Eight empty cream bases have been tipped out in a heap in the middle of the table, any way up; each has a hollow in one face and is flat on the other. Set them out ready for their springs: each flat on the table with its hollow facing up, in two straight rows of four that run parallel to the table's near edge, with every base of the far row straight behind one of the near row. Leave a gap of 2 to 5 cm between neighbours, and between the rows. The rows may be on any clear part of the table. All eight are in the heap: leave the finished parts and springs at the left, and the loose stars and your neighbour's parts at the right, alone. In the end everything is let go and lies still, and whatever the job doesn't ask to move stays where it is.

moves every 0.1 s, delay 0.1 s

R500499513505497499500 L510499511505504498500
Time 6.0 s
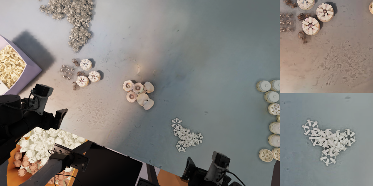C584 R551652205516589542594500465092 L417650257520589542593497462092

R500498527509495497500 L520497522510509495500
R493506552515487496500 L541506537515517492500
R485512573519480495500 L562514546519525489500
R471519583521474496500 L580523544520532487500
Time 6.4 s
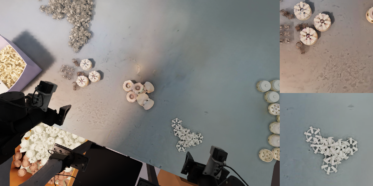C584 R550655212515587548596500471092 L422653262525585546589497455092

R462520587523471496500 L587525541522535486500
R452521582523470497500 L589525530522536485500
R446522578524470497500 L590525521522536484500
R439522569524470498500 L585526508521535484500
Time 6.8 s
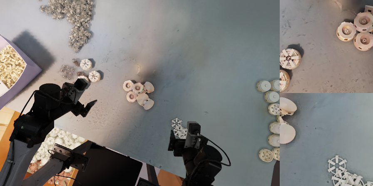C584 R537668234500580561600502498092 L446668270548577543570496429092

R435523562523470499500 L581528499519535484500
R434523550521471500500 L565526491514529487500
R435524541519473501500 L551523488511524489500
R448520526514479501500 L531513490507515492500
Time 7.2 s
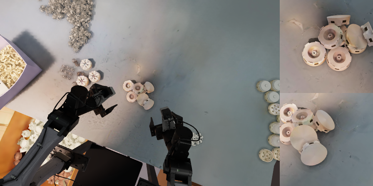C584 R516682248481572567596501527092 L466683267566568532545497411092

R460516516510484501500 L518507492503509495500
R478507509507490501500 L511500496502506496500
R488502505505494501500 L508499497501505497500
R495496502503497501500 L505497497501503498500
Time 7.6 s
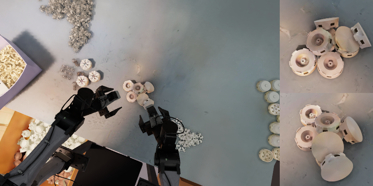C584 R506689250471568567592501539092 L470687265570565529539498408092

R498492501502499500500 L501494498500501499500
R498492501 L501494498
R498492501 L502494498
R498492501 L502494498
R498492501 L502494498
R498492501 L502494498
R499492501 L502494498
R498492501 L502494498
R499493500 L502494498
R498494500 L502493498
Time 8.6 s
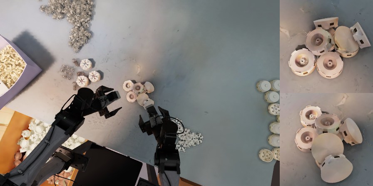C584 R506689251471568567592500539092 L470687265570565528539498408092

R498494500 L502493499
R498494500 L502494499
R498494500 L502494499
R498494500 L502494499
R499494500 L502494499
R499494500 L502494499
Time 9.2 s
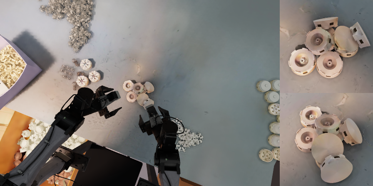C584 R506689251471568568592500539092 L470687265570566528539498408092

R498496500 L502494499
R499498499 L502495499
L501496499
L501497499
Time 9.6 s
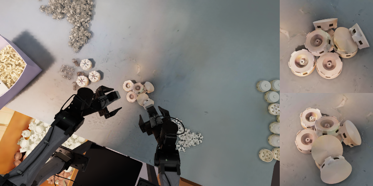C584 R506688251471567568592500539092 L470686265571565528539498408092

L501498499
L501498500
L501498500
hold
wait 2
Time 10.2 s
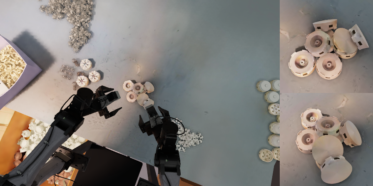C584 R505688251471567568592500540092 L471686265571565528538498408092

R498506498498493501500
R498512495495487502500
R506528498493482505500
R515547501490480507500
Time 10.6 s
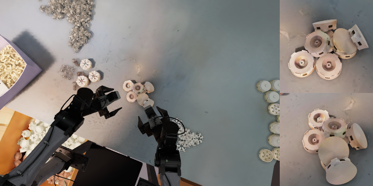C584 R504686250464566566588500547092 L471685265571565528538498408092

R522559510492485507500
R520557516496490506500
R504548523499496504500
R493542533502501501500
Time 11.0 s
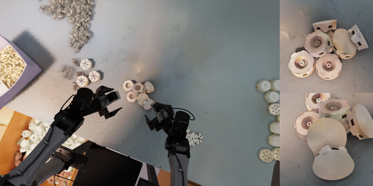C584 R511701253453569555582510556092 L471685265571565528538498408092

R487538532501502500500
R483538527499502501500
R489532519498503500500
R496527512497504500500
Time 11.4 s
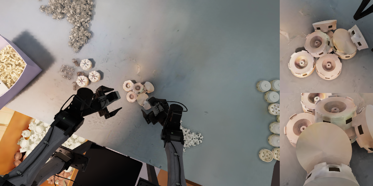C584 R505711259451568554580511559092 L471685265571565528538498408092

R501521505497504500500
R503518500497503500500
R503518499497502500500
R503519499497502500500
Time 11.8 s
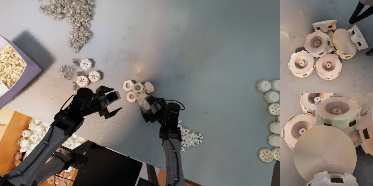C584 R504712260450568554580511559092 L471685265571565528538498408092

R503518499497503500500
R503519499497503500500
R503519499497503500500
R503519498496503500500
R502520497496502500500
R503520497496502500500
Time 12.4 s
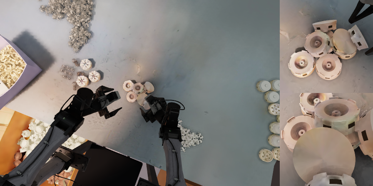C584 R504712261450568555580510560092 L471685265571565528538498408092

R502520497496503500500
R502520497496503500500
R503520497496503500500
R502520497496502500500
R503520497496502500500
R500500500500500500500
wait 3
R503514498497503500500
R505527497494505499500
R505532496493506499500
R506538494492507499500
R505537494491506499500
R504535493492505499500
R504529494493505499500
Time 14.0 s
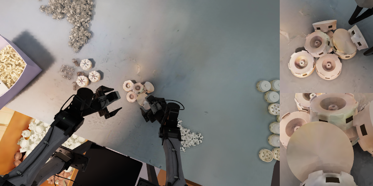C584 R505715261452569554581511558092 L471685265571565528538498408092

R503526495494504500500
R501517496496502500500
R499508497498500501500
R499508497
R499509497
R499509497
R499509497
R499509497
R499509497
R499509497
R499508497
R499508497
R499508497
R499508497
R499508497
R499508497
R499507497
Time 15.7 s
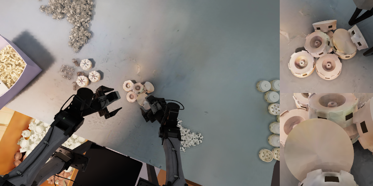C584 R505716261452569554581511558092 L471685265571565528538498408092

R500505499
R500502500
hold
hold
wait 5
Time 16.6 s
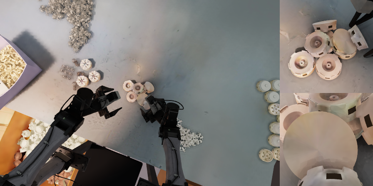C584 R505717260452570553581512557092 L471685265571565528538498408092

hold
hold
R500500500500500500460
R500500500500500500460
R500501500500500500479
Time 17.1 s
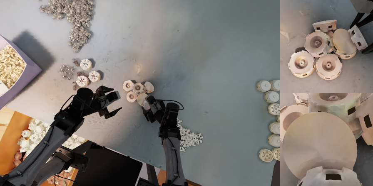C584 R505717260452570553581512557068 L471685265571565528538498408092

R500500500500500500490
R500500500500500500490
R500500500500500500490
R501491490498499501490 L499499496492498497500
R502481481496497502490 L498499492484497495500
R505458476497498505490 L491497491471492490500
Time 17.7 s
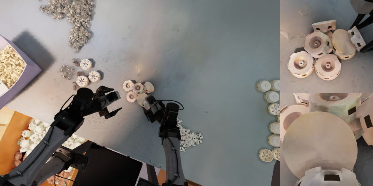C584 R504717260451570553581513558062 L471685264572564527538496408092

R507436474499498507490 L485499490459489487500
R495416490503500518490 L477502495450484485500
R479409505505500529490 L476505496444482485500
R457419518500496541490 L479507495440482486500
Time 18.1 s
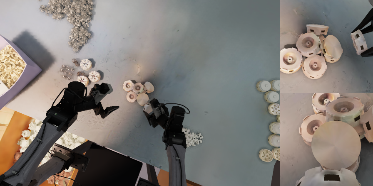C584 R505703256444564552579522558062 L467679266579559517545464418092

R446430522495493548490 L482505495439481486500
R441435519491487547490 L487501494439481486500
R441443514488483544490 L490499494438481486500
R455451508489484533490 L495497495438482487500
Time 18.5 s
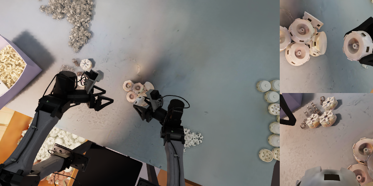C584 R490685262419537546559556558062 L462678269585552505548425455092

R467457506492486524490 L499496497438483488500
R481468506497491513490 L505495495437485489500
R491479506501496506490 L510494494437486489500
R497487504502499502490 L514493496440488489500
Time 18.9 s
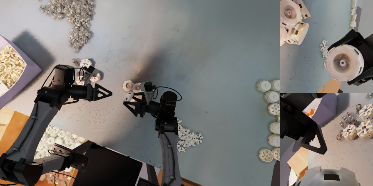C584 R480677264408521533537573557062 L462674270591541496541409505092

R499490504 L517493499443489490500
R500489502503500500490 L516491501453491492500
R501488501504500500490 L516489499462493493500
R501494502502501499490 L520497502474493496500
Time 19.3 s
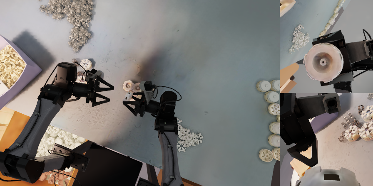C584 R480676265407520532536574557062 L466670270595529490530418550092

R501500502501501498490 L524505505483492498500
R501500502 L532509501490494499500
R501500502 L537510500496495499500
L533520499496496501500
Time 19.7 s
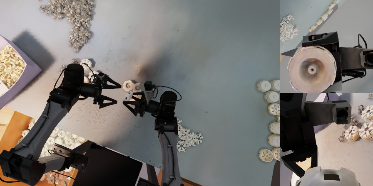C584 R480676265407520532536574557062 L475671269596524489525427563092

R501500502 L526531499493497504500
L513530501493497505500
L505531502492497505500
L500524502495498504500
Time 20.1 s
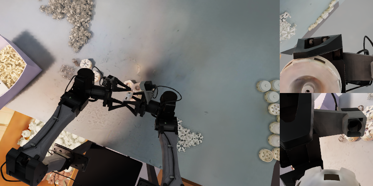C584 R480676265408520533536574557062 L483672267596524488526428564092

L498520501496499503500
L498519501496499503500
L498520501496499503500
L498520501496499503500
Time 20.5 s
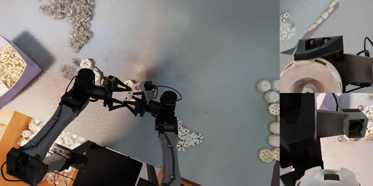C584 R480676265408520533536573558062 L484673267596524488526428564092

L498520501496499503500
R500498501 L498520501496499503500
R500498500 L498520501496499503500
R500498500 L498519501496499503500
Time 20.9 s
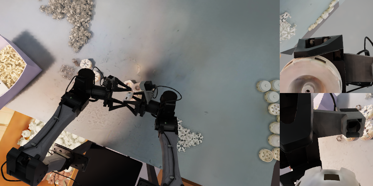C584 R480676265408521533537573557062 L484673267596524488526428565092

R500498500 L499516502497499502500
R500498500 L499509502
R500498500 L499505502
R500498500 L499504502
